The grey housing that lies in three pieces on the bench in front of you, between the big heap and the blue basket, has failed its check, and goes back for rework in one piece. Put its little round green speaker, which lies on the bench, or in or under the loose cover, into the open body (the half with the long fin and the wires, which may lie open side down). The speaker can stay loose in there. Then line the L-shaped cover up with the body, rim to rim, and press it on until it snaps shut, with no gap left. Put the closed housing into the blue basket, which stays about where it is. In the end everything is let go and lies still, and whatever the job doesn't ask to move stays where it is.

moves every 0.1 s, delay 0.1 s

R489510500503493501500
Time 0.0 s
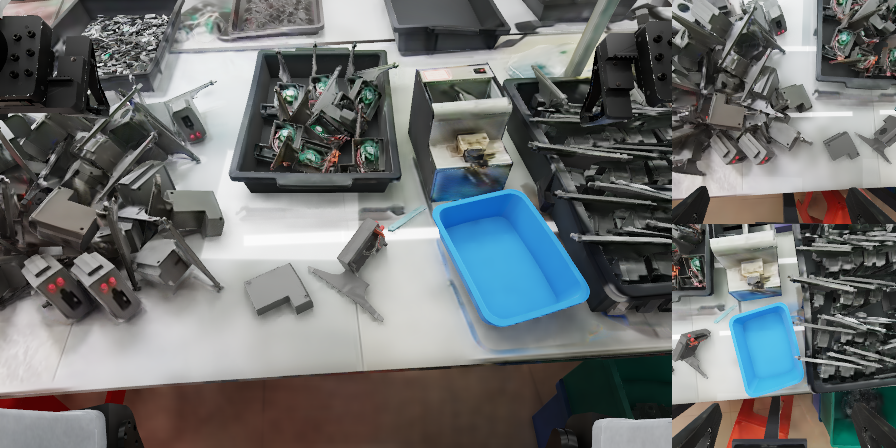C551 R571567337499590544600501500095 L433565337500587548600499502095

R477520500506487502500
R478518500507487502500
R472512504513484503500
R470510509516482503500
R473510508514484503500
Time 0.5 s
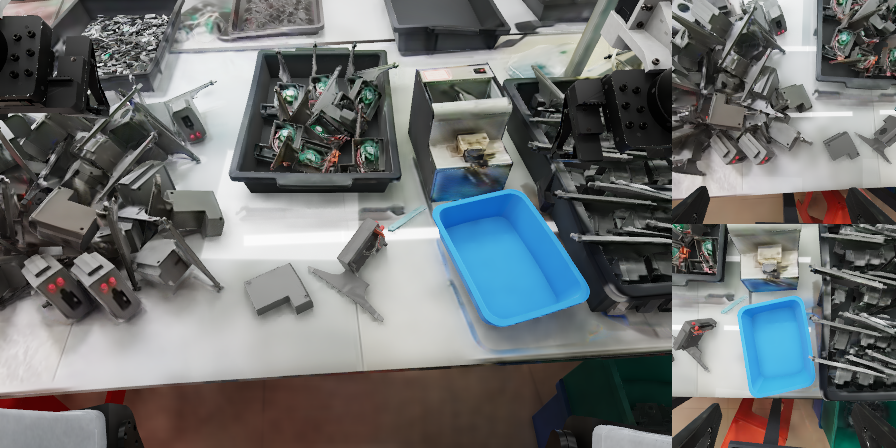C551 R564578334490588546599504514095 L433565337500587548600499502095

R471510510515482503500
R469511512517481503500
R472509509515484502500
R470509509516483502500
R468509511519482503500
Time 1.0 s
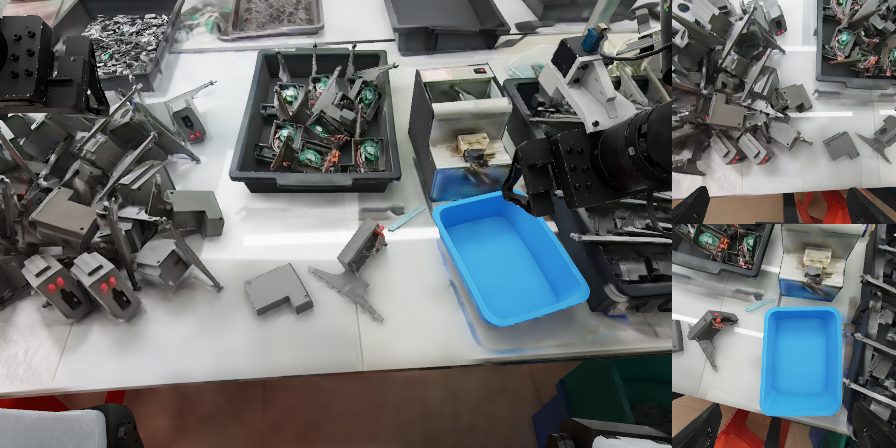C551 R554586335478582553595504532095 L433565337500587548600499502095

R473508509516484503500
R470508509517484503500
R468507511520483503500
R471506509517485502500
R471506509518485502500
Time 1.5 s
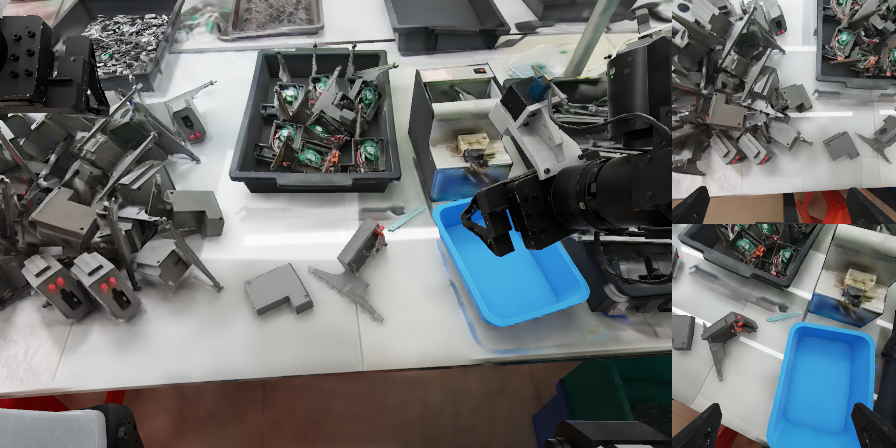C551 R544597334466575557586501550095 L433565337500587548600499502095

R468505512521484503500
R472505509518486503500
R470505508520485503500
R467503511523484503500
R471501509520486503500
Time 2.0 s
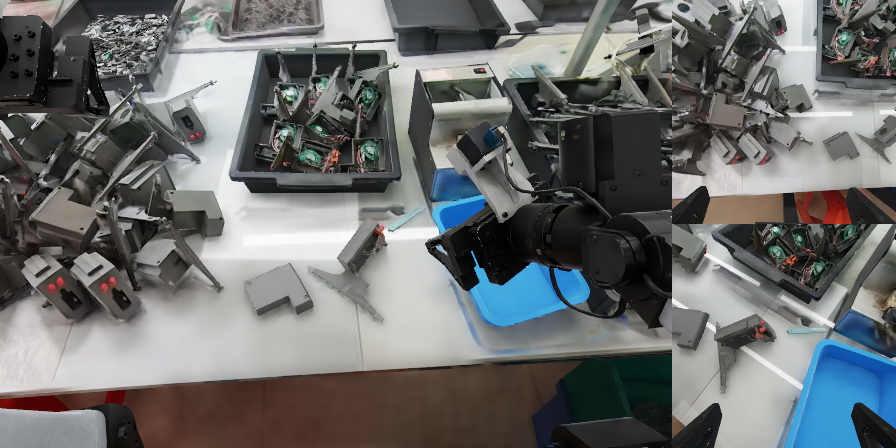C551 R534606335455565561577494564095 L433565337500587548600499502095

R470502509521486503500
R468500511524486503500
R471501509521488503500
R473501509521489503500
R475494512522490504500
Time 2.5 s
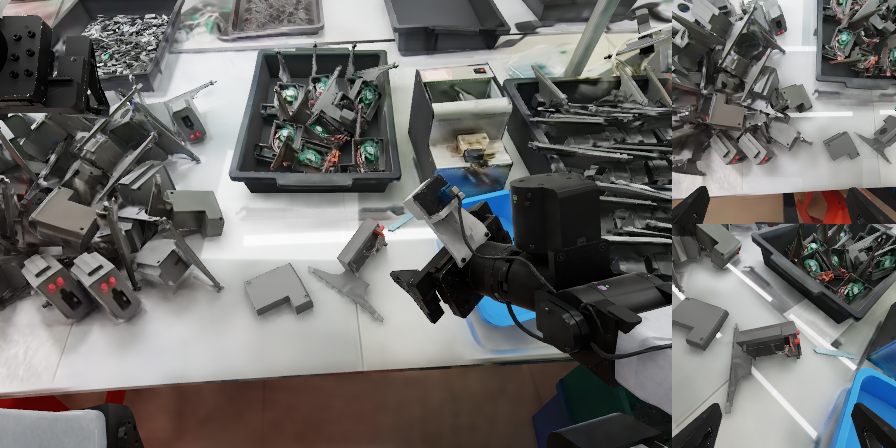C551 R524615334445556562566484573095 L433565337500587548600499502095

R474496510522490503500
R479492509519492503500
R483487511518494504500
R486485513517496504500
R487489511514497503500
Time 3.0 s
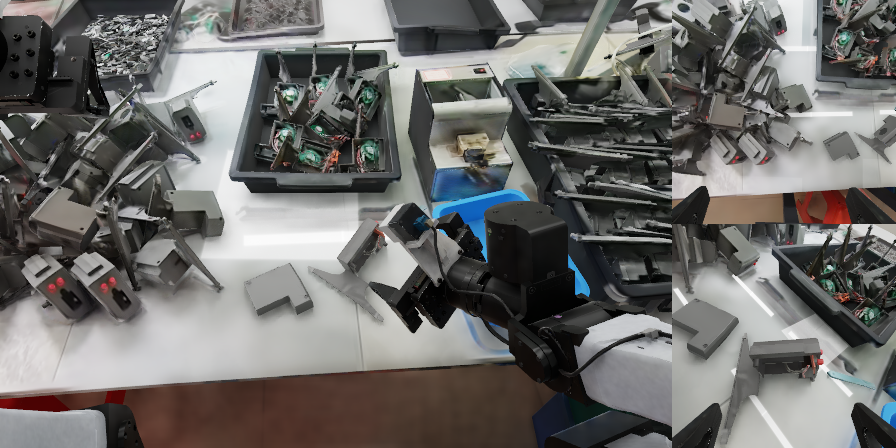C551 R517620336438546563559475577095 L433565337500587548600499502095

R488491509512497503500
R490489509511497503500
R491490508511498502500
R491492506510497502500
R491493505509497502500
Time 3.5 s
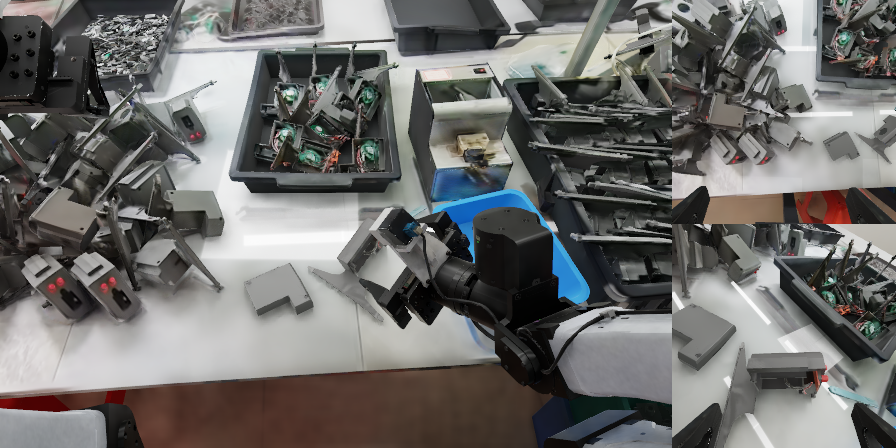C551 R514622337436542564557471577095 L433565337500587548600499502095

R494492505507498502500
R495489503507499502500
R495489502506499502500
R496491501505499502500
R497492501504499501500
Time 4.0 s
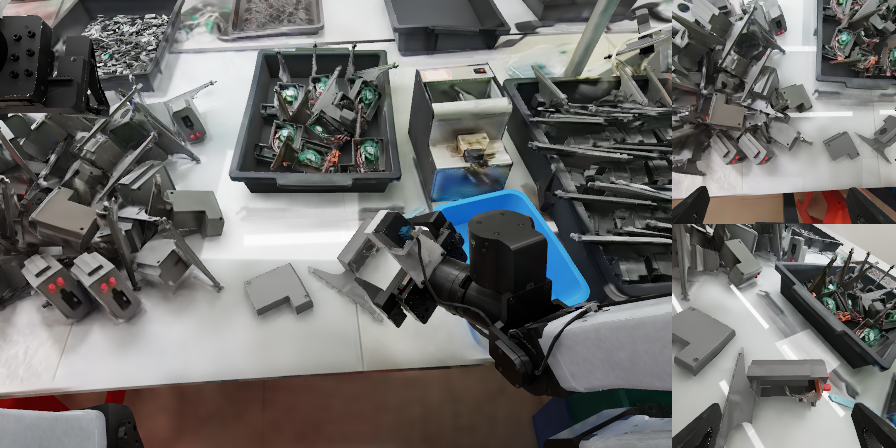C551 R513621338435539565557469576095 L433565337500587548600499502095

R498494501504499501500
R498495501503499501500
R499496500
R499498500
hold
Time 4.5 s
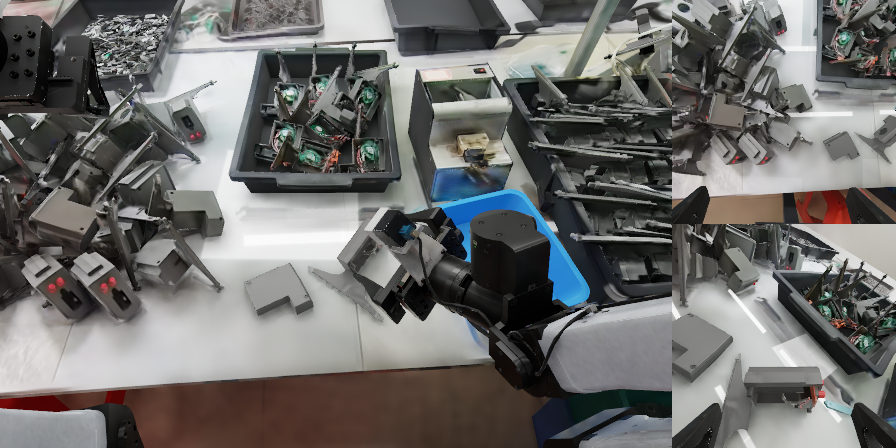C551 R513619339434536566557467575095 L433565337500587548600499502095

hold
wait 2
R495507505
R492511510500499502500
R490512514
R491500516505500504500
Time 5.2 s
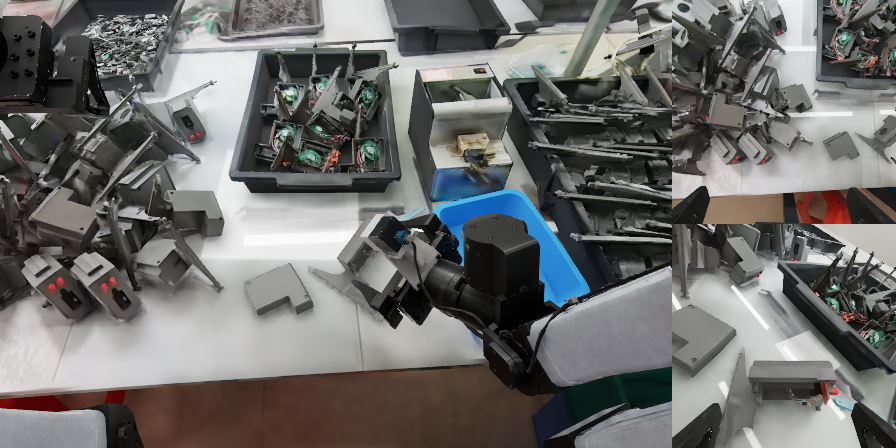C551 R512627339435542563556470577095 L433565337500587548600499502095

R490488518508500506500
R491486518508500506500
R492488516506500505500
R492491514505500504500
R493492512504501504500
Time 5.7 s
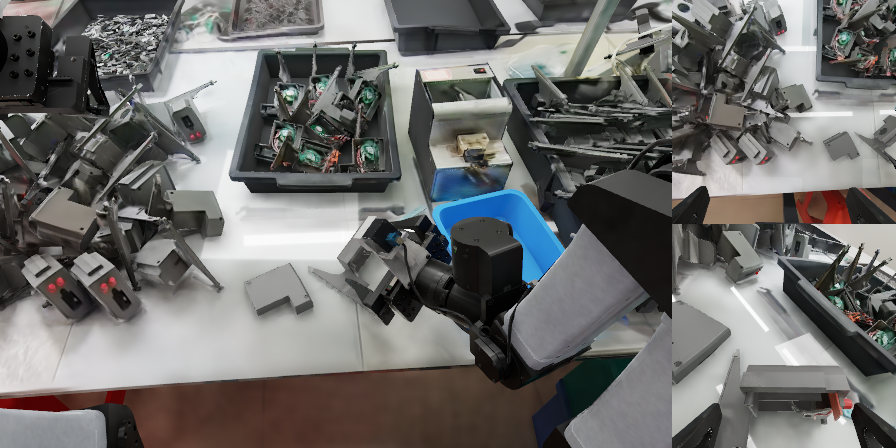C551 R510627343433537565556467576095 L433565337500587548600499502095

R494495511503501503500
R495496511502501503500
R496495511502502503500
R497495509502502503500
R498494508501501502500
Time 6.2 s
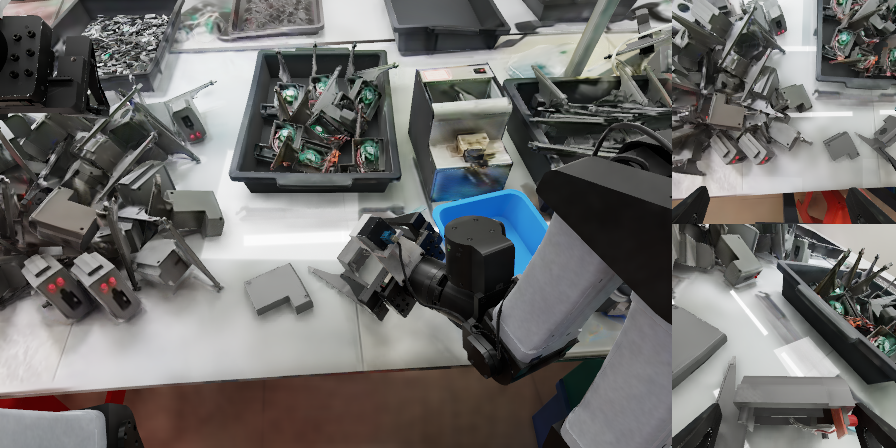C551 R508628344432535565555467576095 L433565337500587548600499502095

R499494508
R499494507
R500496506
R501497504
R501499503
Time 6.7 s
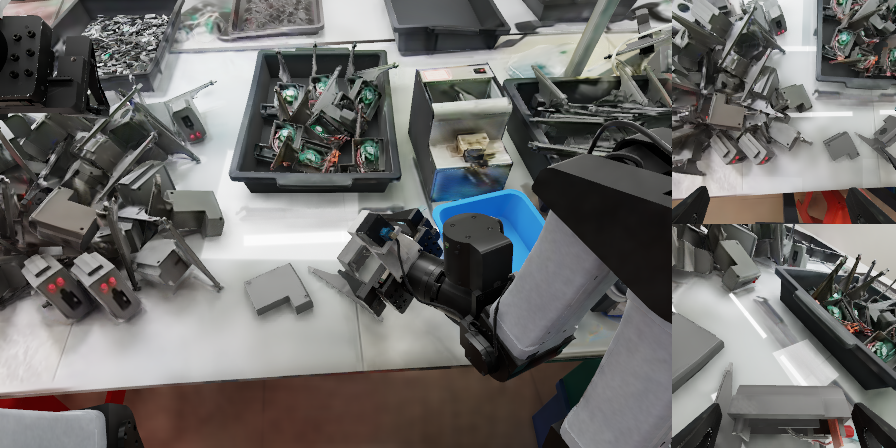C551 R507627345432533565556467576095 L433565337500587548600499502095

R501499502500501501460
R500499501500501501460
R500499501500501500460
R501499501500501500460
R501499501501501500460
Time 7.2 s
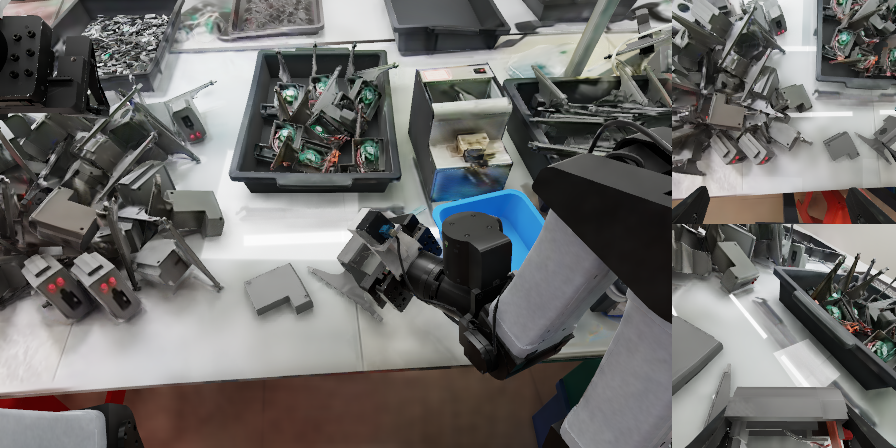C551 R507627346432534565557468576073 L433565337500587548600499502095

R501499501501501500460
hold
hold
hold
hold
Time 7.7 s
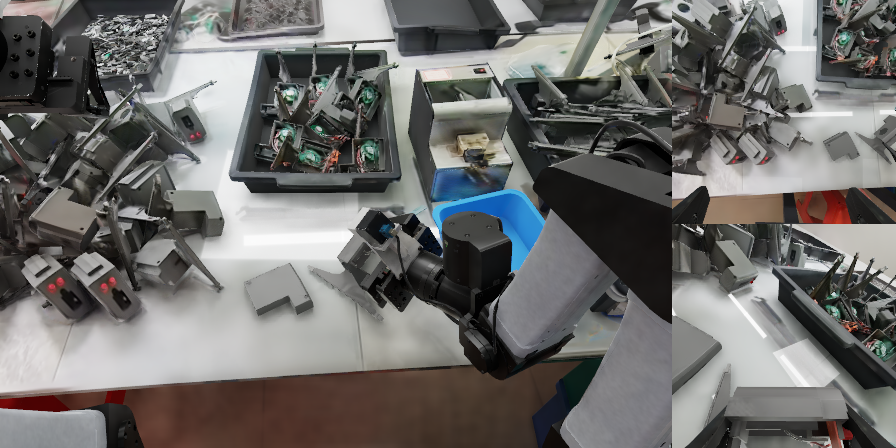C551 R508627346433534566557467575073 L433565337500587548600499502095

hold
hold
hold
hold
hold
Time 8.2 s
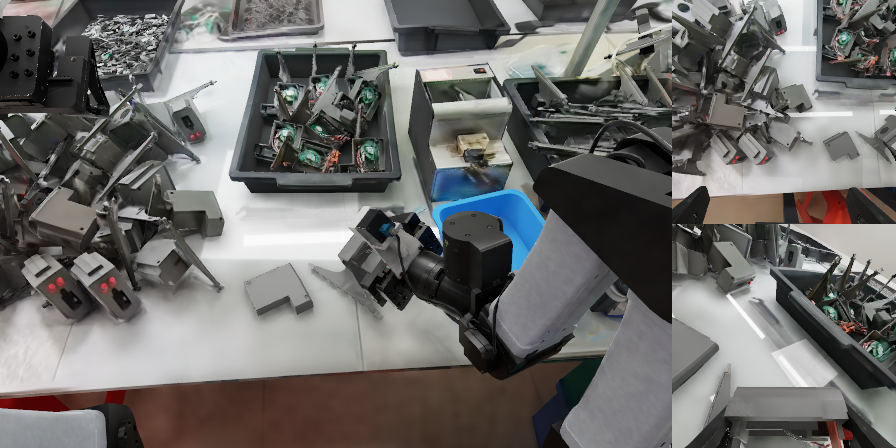C551 R508626346433533566558467575073 L433565337500587548600499502095

R500502499
R500502498
R500502498
R500503498
R500503498
R500491498497500499490
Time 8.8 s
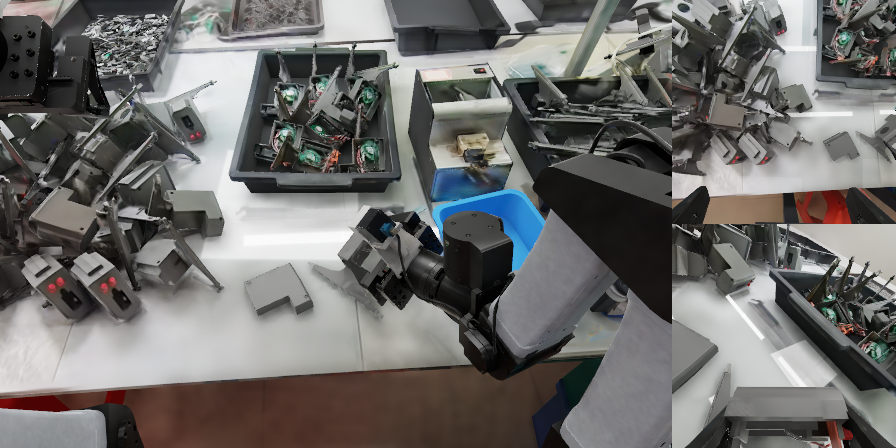C551 R508626346433532567558467575073 L433565337500587548600499502095

R500479498495500498490
R499477496488501496490
R497483495481502493490
R497502491471503489490
R501517485465503486490
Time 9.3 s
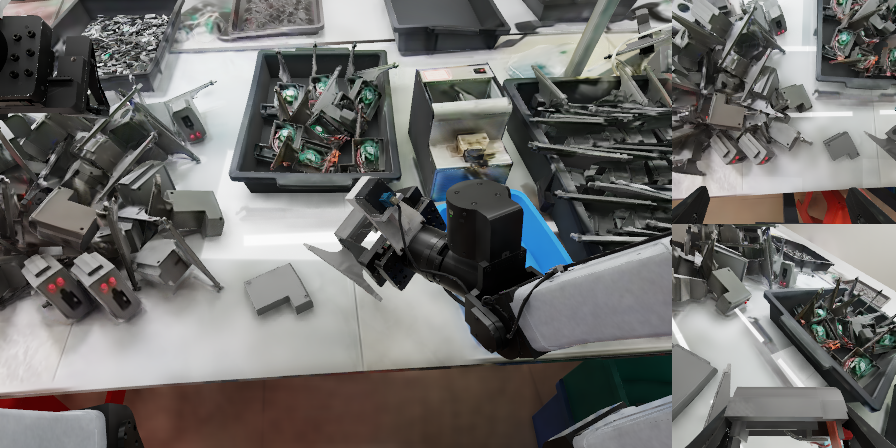C551 R506613347434537565558470576073 L433565337500587548600499502095

R504523482463504485490
R505521479464504486490
R505517479466504487490
R505513479467504487490
R504512479468504487490
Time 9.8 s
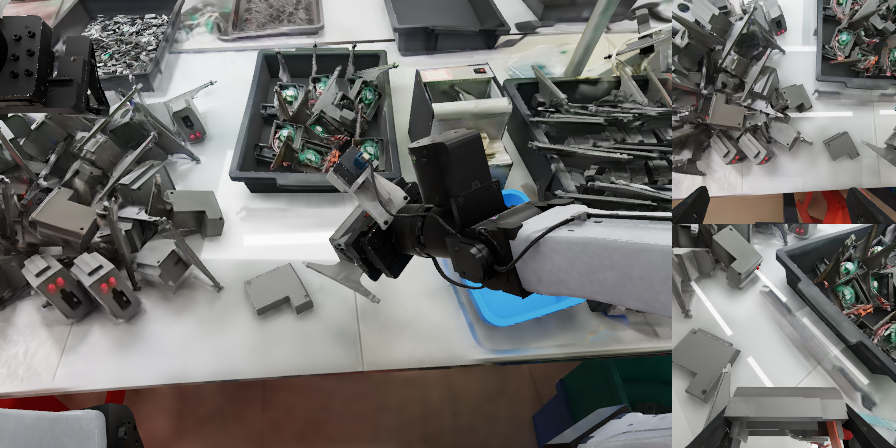C551 R505616344443566549559491581073 L433565337500587548600499502095

R504514478467503487490
R505514476467503487490
R506513476468503487490
R505511474468503488490
R504509473468503488490
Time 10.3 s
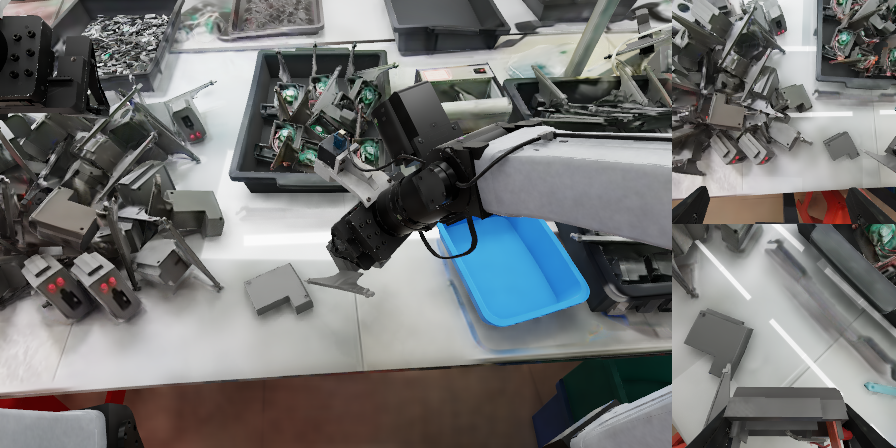C551 R505620342455586525563510577073 L433565337500587548600499502095

R504508473468503489490
R503507472468502489490
R503507470468502490490
R503506469467502490490
R503505468467502490490
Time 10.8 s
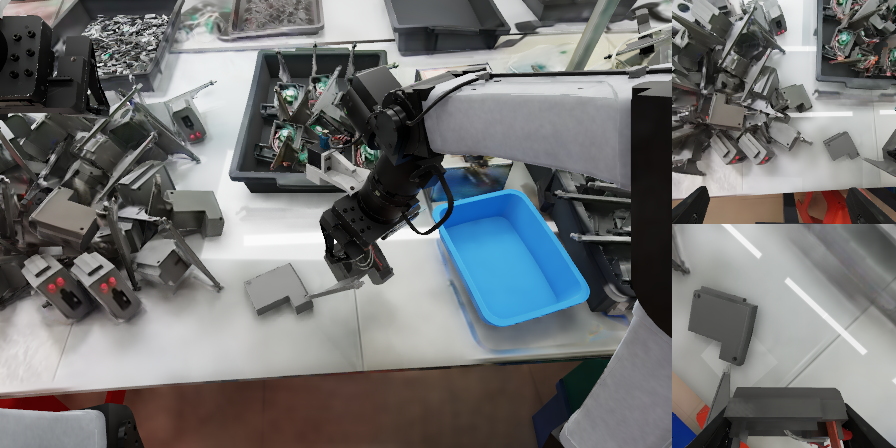C551 R504624339468595498568525569073 L433565337500587548600499502095

R503504469467503489490
R503503468468503490490
R503501469469502491490
R504498469472502492490
R504496470474502492490
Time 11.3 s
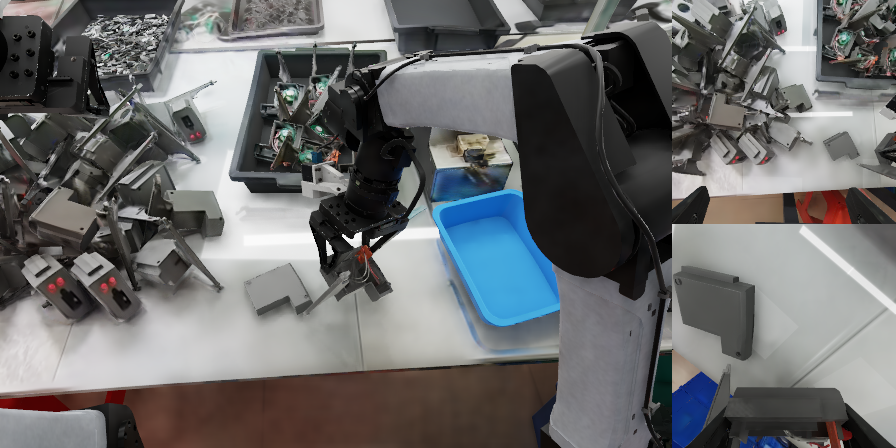C551 R503629336477593473574535557073 L433565337500587548600499502095

R504495471474502492490
R504495472474502493490
R504494474479501494490
R505490475483501496490
R505486478487500497490
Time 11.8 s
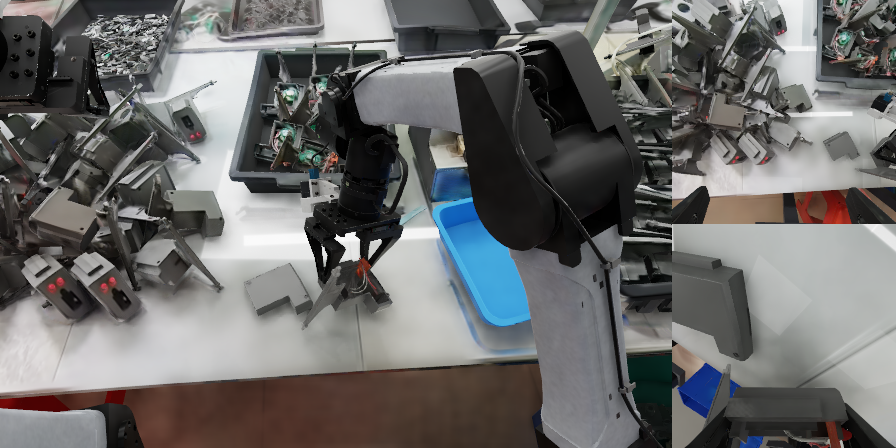C551 R503631333482589457578540549073 L433565337500587548600499502095

R504486481489500498490
R504488483490500498490
R504489482490500498490
R504490484491500498490
R504492486492500498490
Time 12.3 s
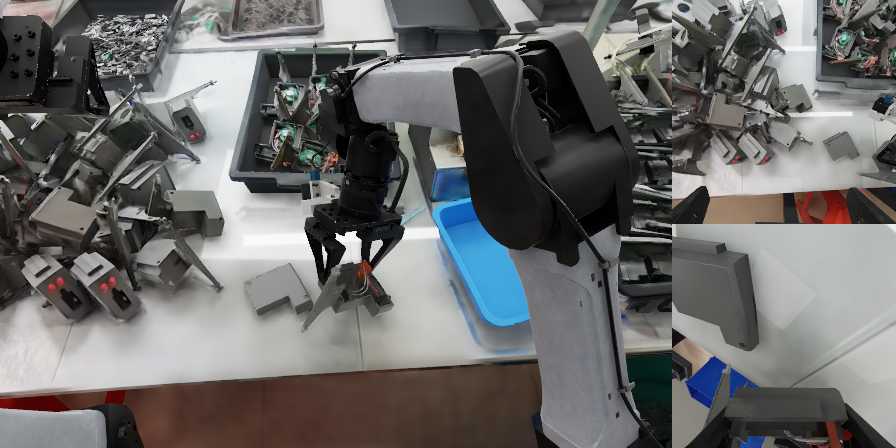C551 R503629331481587454578542547073 L433565337500587548600499502095

R504495488494499498490
R504497491496499498490
R503498494
R502499497
hold
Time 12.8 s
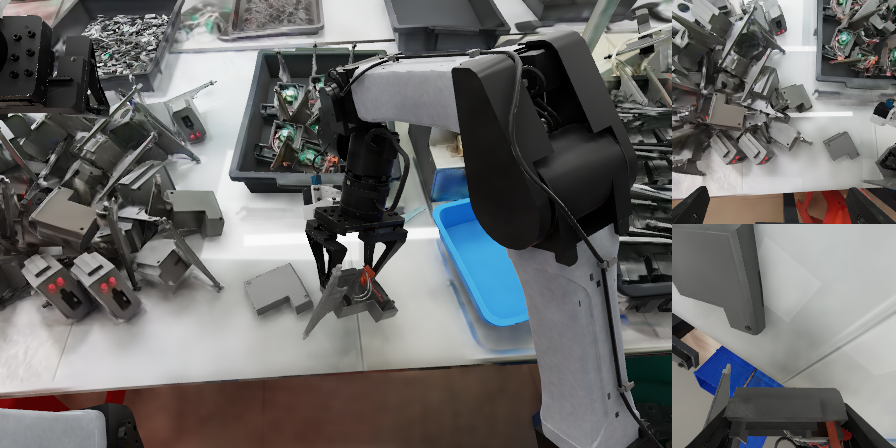C551 R504628328483584449579543544073 L433565337500587548600499502095

hold
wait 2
R500506501
R500510502
R500513502500501500490
R500516502
